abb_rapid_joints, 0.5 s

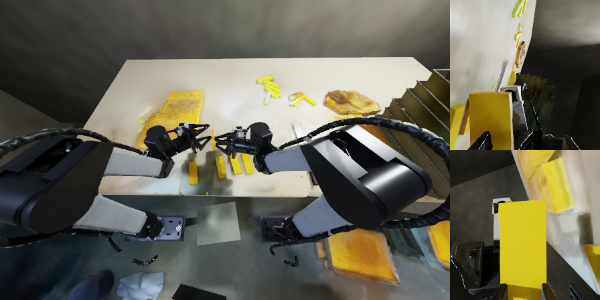R joints 24 104 33 56 -48 96, 312 29 126, 28 94 -18, -34 -8 -94, 28. L joints -11 100 25 67 46 -98, 346 62 144, 55 -83 -10, 26 5 97, 58. Camera 45 -15 571, 46 1 -89, 0 -100 -1
T_ROB_R: MoveAbsJ [24.1,103.8,32.7,55.8,-48.1,95.9], vmax, fine, tool0;
T_ROB_R: g_MoveTo 28.1;
T_ROB_L: MoveAbsJ [-10.7,99.6,24.6,66.8,45.7,-98.2], vmax, fine, tool0;
T_ROB_L: g_MoveTo 58.5;

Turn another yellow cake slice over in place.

T_ROB_R: MoveAbsJ [24.2,103.5,33.0,60.3,-48.9,96.8], vmax, fine, tool0;
T_ROB_R: g_MoveTo 20.6;
T_ROB_L: MoveAbsJ [-11.4,101.0,25.4,65.9,45.9,-97.7], vmax, fine, tool0;
T_ROB_L: g_MoveTo 59.7;
